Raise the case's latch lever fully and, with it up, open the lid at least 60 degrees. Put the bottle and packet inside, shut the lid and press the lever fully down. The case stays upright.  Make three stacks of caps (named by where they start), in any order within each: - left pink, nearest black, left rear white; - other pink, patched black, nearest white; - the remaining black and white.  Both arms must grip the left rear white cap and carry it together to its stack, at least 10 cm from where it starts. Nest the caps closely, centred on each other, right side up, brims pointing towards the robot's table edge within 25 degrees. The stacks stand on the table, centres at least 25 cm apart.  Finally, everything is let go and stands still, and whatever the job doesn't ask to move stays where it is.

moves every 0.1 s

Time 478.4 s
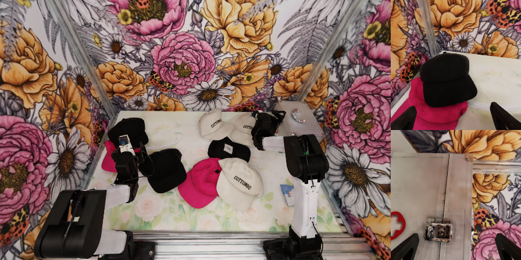C550 R613662406581508558506400505094 L423662365469523592595501531093

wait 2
R494499502
R487499503500502501500
R482499505
R476497507502503501500
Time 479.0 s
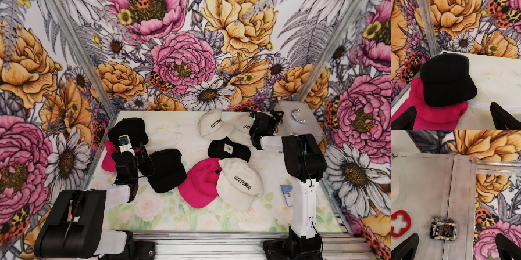C550 R610663407582509556506400508094 L423662365469523592595501531093

R477490506503503501500
R480485504503503501500
R488467502504503502500
R493451501504502503500
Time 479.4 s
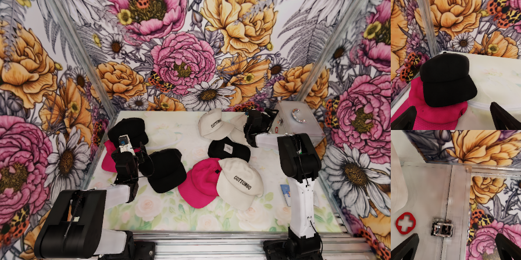C550 R605661408583510555505401510094 L423662365469523592595501531093

R499447498506501511500
R502442495509500519500
R504450493511499525500
R504465493511498528500
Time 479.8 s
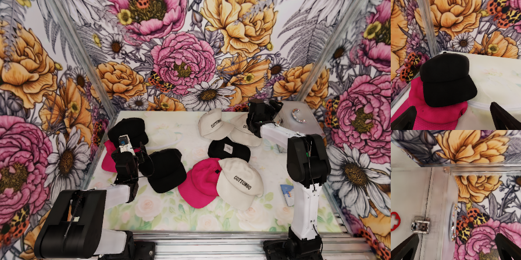C550 R604650408582516555516401505094 L423662365469523592595501531093

R507483491508498530500
R509493491506497531500
R508491491507497531500
R506484491509497532500
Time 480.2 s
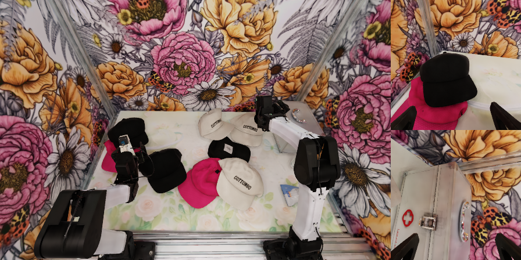C550 R608651406573538556544410503094 L423662365469523592595501531093

R504478493511498532500
R503475494512498533500
R505477495512498533500
R506480496512497532500
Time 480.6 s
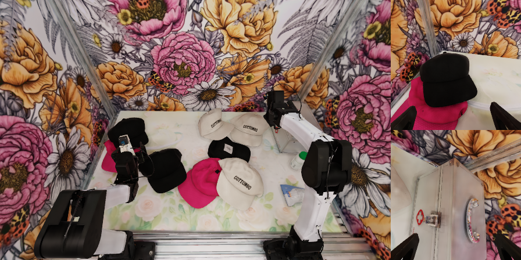C550 R611650404560554559567426499094 L423662365469523592595501531093

R508482497512497532500
R508482499512497532500
R509483501512496532500
R511484502512496532500
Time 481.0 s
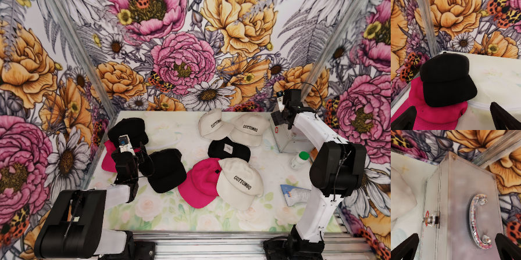C550 R617652403544565562585447495094 L423662365469523592595501531093

R511483504512496532500
R510481504512495530500
R502477505511496523500
R499479506511495521500
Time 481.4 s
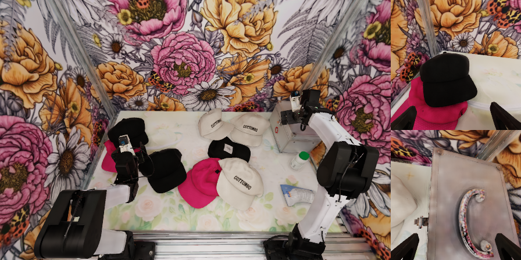C550 R625654403528570566595470492094 L423662365469523592595501531093

R498481506510496519500
R499482506509496518500
R504482506509497516500
R501483506507498512500
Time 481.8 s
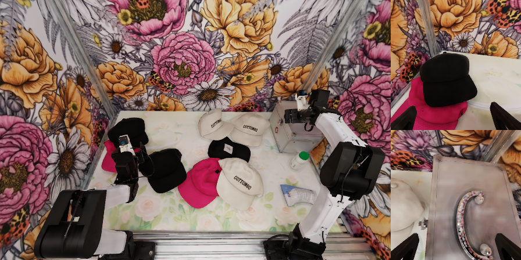C550 R626652403516570569598484493094 L423662365469523592595501531093

R500487506506497511500
R499490506506497511500
R502492505505498512500
R505492505505498512500
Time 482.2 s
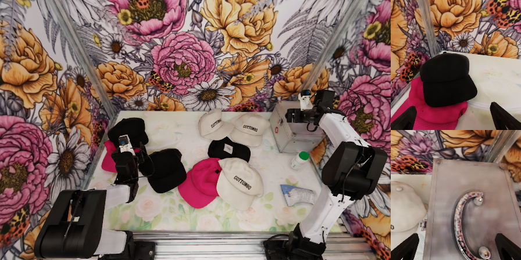C550 R627652403511570571599491494094 L423662365469523592595501531093

R502490505505498509500
R498489505504498507500
R495488504504498505500
R496488504504499504500
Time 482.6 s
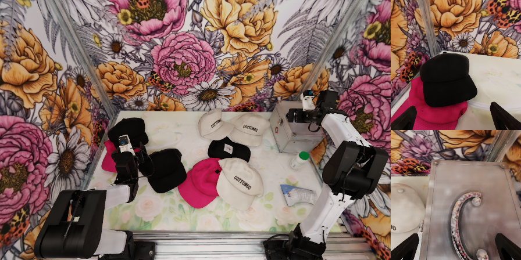C550 R628653404507569572600496494094 L423662365469523592595501531093

R497488504504499503500
R497489504504499503500
R498489504503499502500
R499490503503500502500
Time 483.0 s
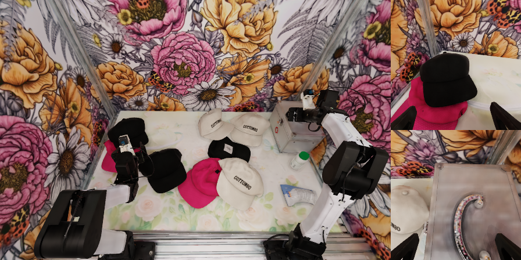C550 R627652404504568573600499495094 L423662365469523592595501531093

R500493502
hold
hold
R502499499
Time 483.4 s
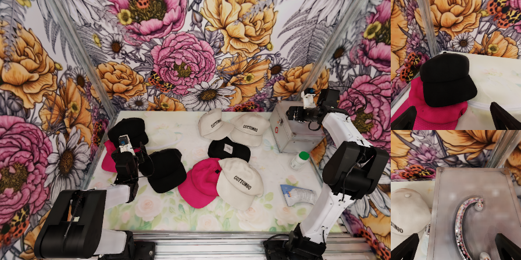C550 R627650405504567574600500495094 L423662365469523592595501531093

hold
hold
hold
hold
hold
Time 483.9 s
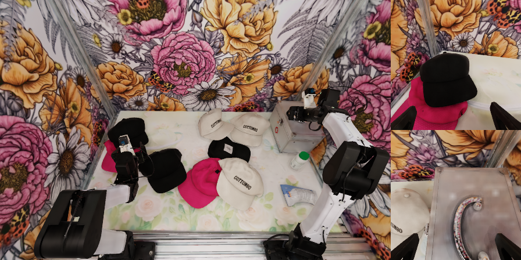C550 R627650405504567574600500495094 L423662365469523592595501531093

R500502503500499499460
R500504507500499499460
R501507509500499499460
R501509512500498499475
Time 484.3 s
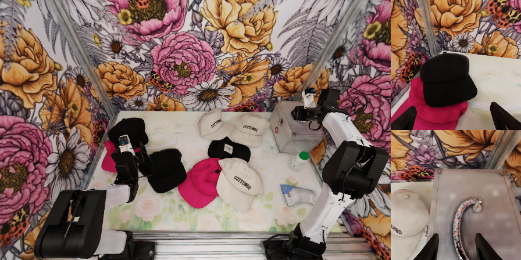C550 R628650406504567574600500495040 L423662365469523592595501531093

R501510510499498499485
R500511509
R499510507
R498511506
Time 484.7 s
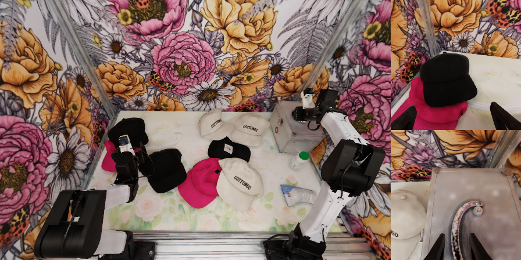C550 R628652407504567574600500495031 L423662365469523592595501531093

R498512506
R498511505
R497512504
R497512503
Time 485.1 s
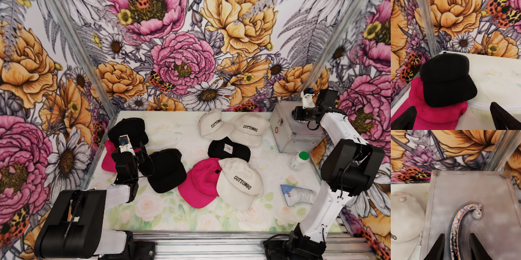C550 R629652408504566575600500495031 L423662365469523592595501531093

R497512502
R497512502
R497512502
R497510501
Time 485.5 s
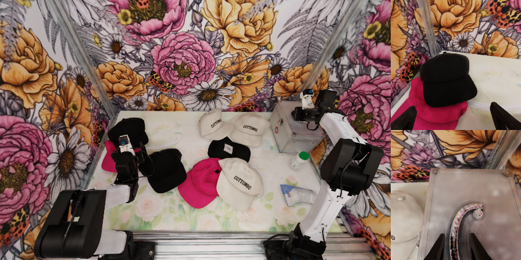C550 R629654409504567574600500495031 L423662365469523592595501531093

R498506501
R499502500
hold
hold
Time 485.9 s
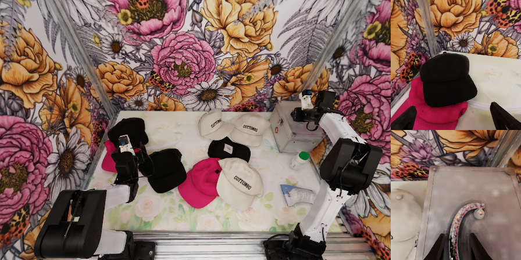C550 R629655409504567574600499496031 L423662365469523592595501531093

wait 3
R499501500500500500491
R499501500500500500491
R499501500500500500483
R499501500500500501485
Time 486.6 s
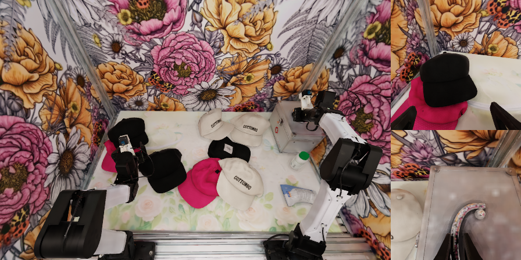C550 R628655409503567574600500497014 L423662365469523592595501531093

R499501500500500500488
R503500499500501500491
R503500499500501500495
R502500499500501500495
R502500499500501500495
hold
R502500499
hold
R502495500500501503490
R503490500500501506490
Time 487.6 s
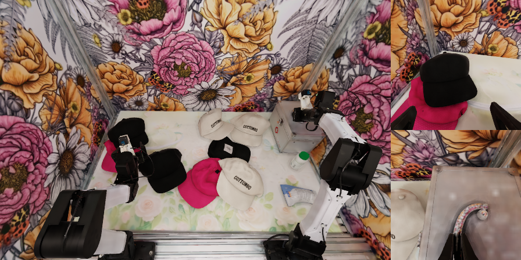C550 R628655409502567574600500497011 L423662365469523592595501531093

R505484500500500509490
R506480499500500512490
R508476499501500513490
R510473499502500513490
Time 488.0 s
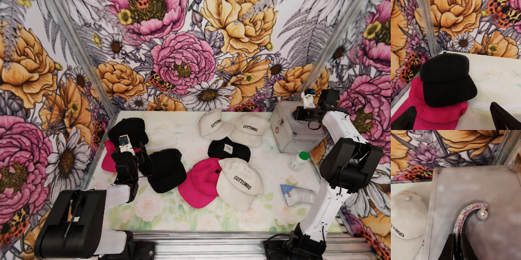C550 R628654409494569573599511497011 L423662365469523592595501531093

R512470499502501513490
R513467499503501512490
R512468499504501508490
R509470499505501504490
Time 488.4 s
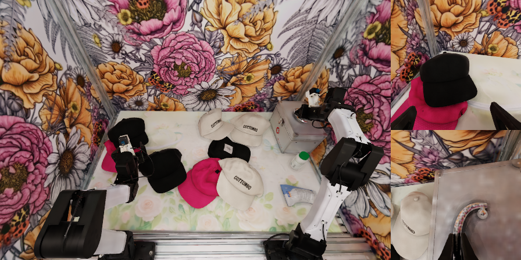C550 R630653409486569571597523497011 L423662365469523592595501531093

R508471500505502501490
R508471501505502500490
R508471501505502500490
R508471501506502499490
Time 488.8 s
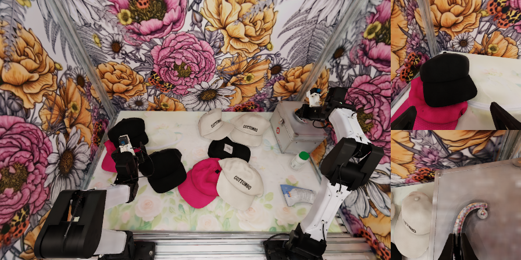C550 R630653408485570570597525496011 L423662365469523592595501531093

R508472501506502499490
R506473503507501498490
R504475504507500497490
R501477505507499497490
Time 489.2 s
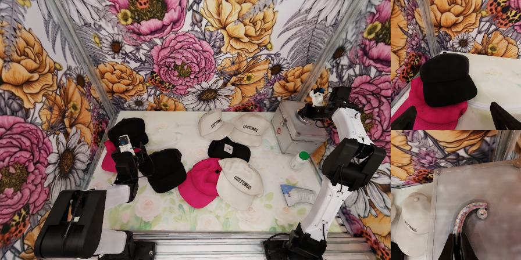C550 R632651407486570570596526494011 L423662365469523592595501531093

R499479506507499497490
R499480506507499497490
R499480506507499497490
R499481506506499497490
R499481506506499497490
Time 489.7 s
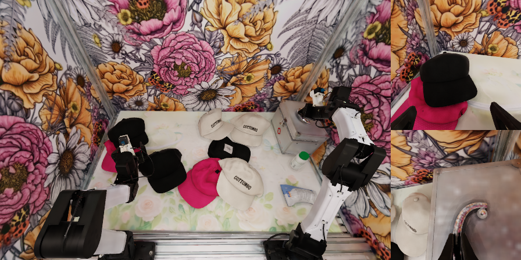C550 R633651407486570570596526493011 L423662365469523592595501531093

R499482505506499497490
R498483505506498498490
R498485504506498498490
R498486504505498498490
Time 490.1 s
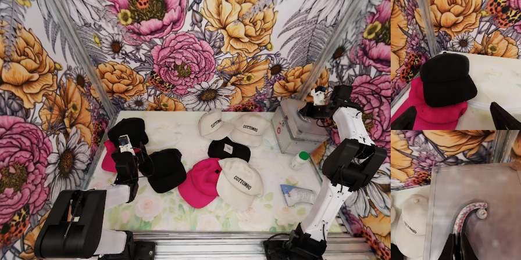C550 R633649407488569572597525493011 L423662365469523592595501531093

R498490504504498498490
R499495504503498499490
R499498503
R499500502
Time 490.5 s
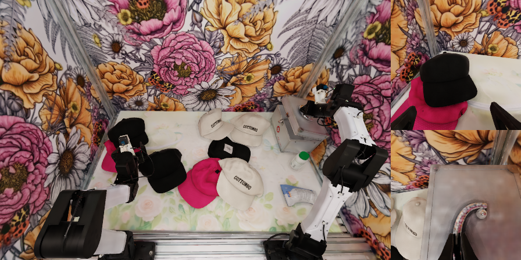C550 R633647408488567573597524494011 L423662365469523592595501531093

hold
hold
hold
hold
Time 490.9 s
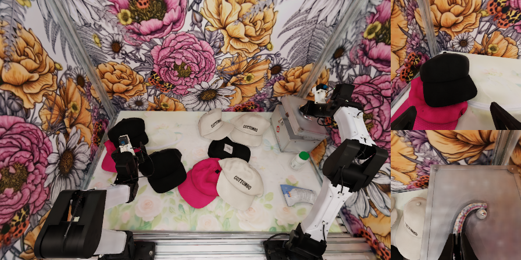C550 R633646408487566574597524495011 L423662365469523592595501531093

hold
R500502500500500500516
R500502500499500500516
R499504497497501501514
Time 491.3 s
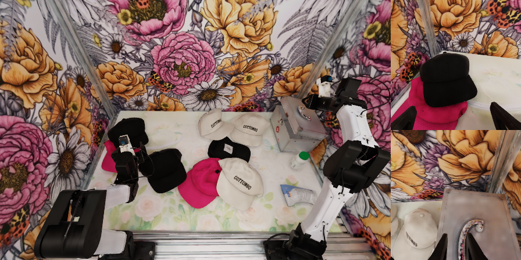C550 R633631412490553584599516502025 L423662365469523592595501531093

R498538486485503506500
R498574483475504511500
R499588484471504512500
R498589484471504512500
R498589484471504512500
R499589484471504512500
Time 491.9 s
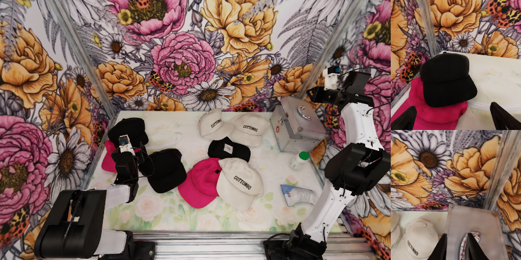C550 R633622413490546588599513504026 L423662365469523592595501531093

R499589484471504512500
R499587484471504512500
R498580484473504511500
R497554481478503509500
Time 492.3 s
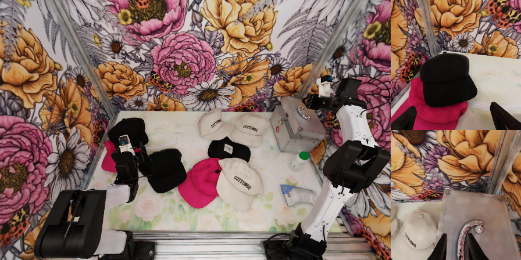C550 R634638412489558581598519500026 L423662365469523592595501531093

R496521478484502507500
R495494475491501505500
R494481473494501503500
R495481461496501503500
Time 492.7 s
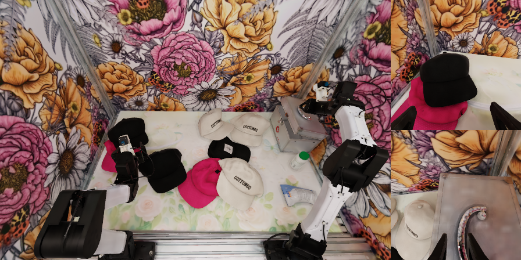C550 R633643408488564576598522497026 L423662365469523592595501531093

R495479449497501502500
R496478444
R496475448
R494478450502498500500
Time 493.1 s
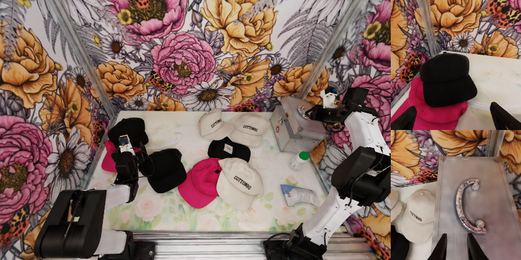C550 R633641393490566574597523493026 L423662365469523592595501531093

R492483449501497500500
R493485461501496500500
R492486464503496493500
R490489462505496486500
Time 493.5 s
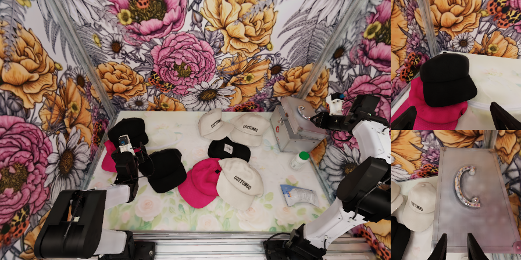C550 R633640382491566575598520494026 L423662365469523592595501531093

R488493464505496480500
R493488474508497475500
R498485485509498472500
R497490490508498471500
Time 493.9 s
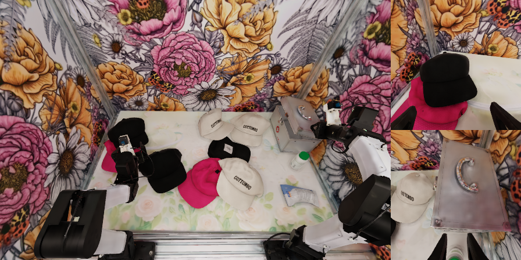C550 R631641374503562578600499496026 L423662365469523592595501531093

R496491491508498471500
R497491491508499471500
R499489490509500470500
R499487491509500470500
